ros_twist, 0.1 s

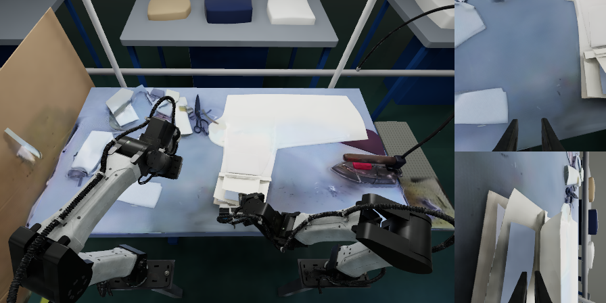R 227 -22 62, 75 39 -53, 58 -3 81, 8. L 278 204 170, 39 -8 -92, -25 -97 -2, 24. Camera -105 40 825, 56 -2 -83, -1 -100 1

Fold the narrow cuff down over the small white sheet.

right_twist: {linear: {x: -0.069, y: 0.004, z: 0.004}, angular: {x: 0.00, y: 0.00, z: 0.00}}
right_gripper: {position: 0.009}
left_twist: {linear: {x: 0.000, y: 0.000, z: 0.000}, angular: {x: 0.00, y: 0.00, z: 0.00}}
left_gripper: {position: 0.024}
